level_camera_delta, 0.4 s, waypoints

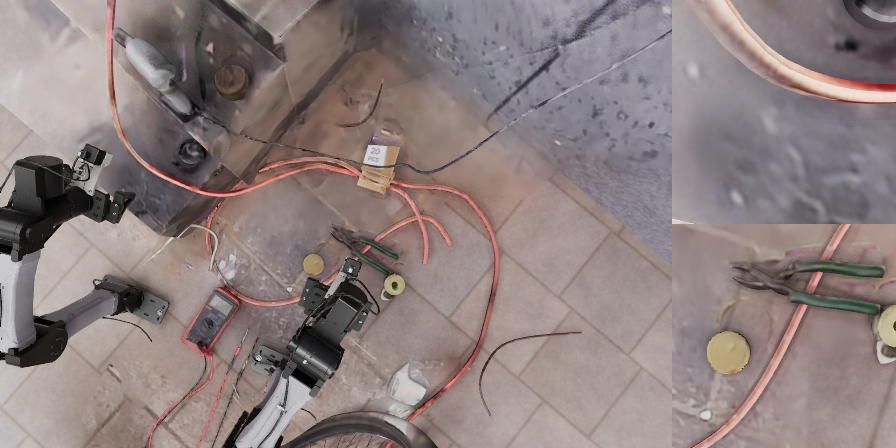R 6 917 -71, 15 92 37, 92 1 -39, 92. L -489 906 152, 21 89 41, 90 -1 -43, 90. Camera 1205, 0 100 8, 100 0 0

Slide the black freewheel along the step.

R480560520484503506500 L540500520517510491497
